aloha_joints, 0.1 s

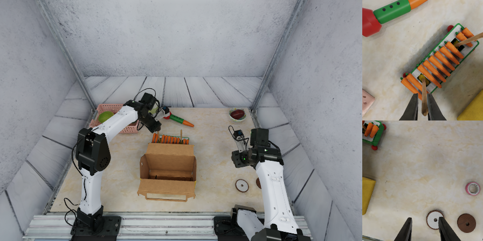R joints -10 58 55 -60 -12 -22, 238 -311 190, 47 12 -87, 25 -97 0, 35. L joints -25 121 109 -56 11 25, 441 67 147, 26 -32 -91, -79 -62 -1, 13. Camera -145 -56 875, 66 0 -75, 0 -100 1
[-0.431, 2.116, 1.911, -0.978, 0.185, 0.444, 0.14, -0.179, 1.011, 0.955, -1.045, -0.211, -0.382, 0.38]

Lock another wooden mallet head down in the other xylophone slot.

[-0.431, 2.114, 1.915, -0.993, 0.191, 0.448, 0.00, -0.179, 1.011, 0.955, -1.045, -0.211, -0.382, 0.38]
